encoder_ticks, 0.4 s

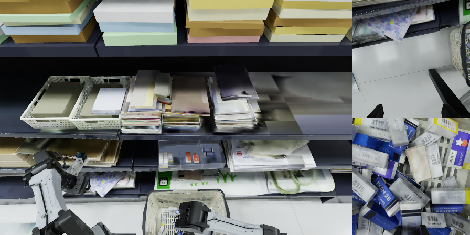R joints 75 175 57 34 16 63, 108 -92 -342, 29 1 -96, 19 -98 5, 19. L joints 40 73 58 -68 10 49, 192 430 125, 21 -5 -98, -18 -98 1, 63. Camera -83 35 882, 65 0 -76, 0 -100 0
2900,4045,2693,2430,2233,2759,19,2500,2873,2709,1272,2163,2608,63

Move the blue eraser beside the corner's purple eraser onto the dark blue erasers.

2941,4084,2784,2372,2175,2806,10,2500,2873,2709,1272,2163,2608,61
